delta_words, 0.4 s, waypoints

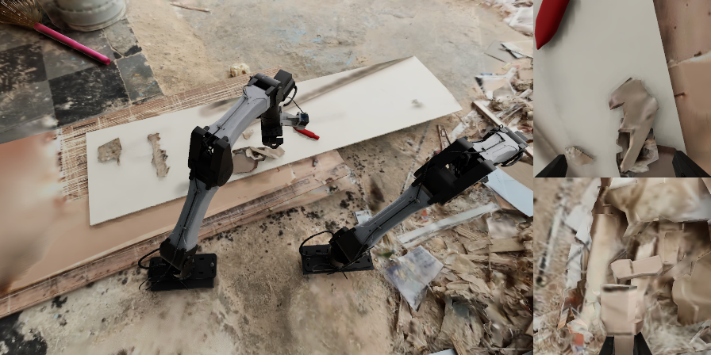R 602 853 430, 1 100 8, 100 0 -10, 16. L 13 793 581, 8 99 11, 4 10 -99, 84. Camera 891, -1 88 47, 100 1 0

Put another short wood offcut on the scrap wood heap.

R right 17 down 55 near 7 tipleft 1 close 5 L left 1 near 1 ccw 1 open 1
